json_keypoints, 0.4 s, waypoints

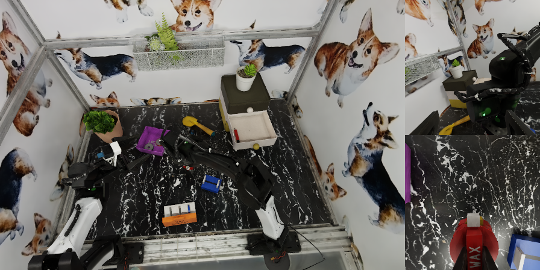R 335 11 112, 37 -2 -93, -22 -97 -6, 16. L 274 159 342, 42 -89 18, -86 -45 -25, 75. Camera -110 -26 954, 56 -3 -83, -6 -100 -1
{"right": {"points": [290.4, 13.9, 223.2, 339.2, 28.4, 113.1, 331.3, -6.3, 110.8]}, "left": {"points": [224.3, 266.2, 320.0, 233.3, 137.7, 329.6, 314.9, 180.7, 354.0]}}

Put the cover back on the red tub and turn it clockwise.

{"right": {"points": [290.3, 19.4, 166.7, 337.3, 14.2, 55.9, 332.0, -5.1, 56.4]}, "left": {"points": [228.6, 268.6, 315.4, 234.9, 139.9, 325.2, 320.1, 181.2, 341.7]}}
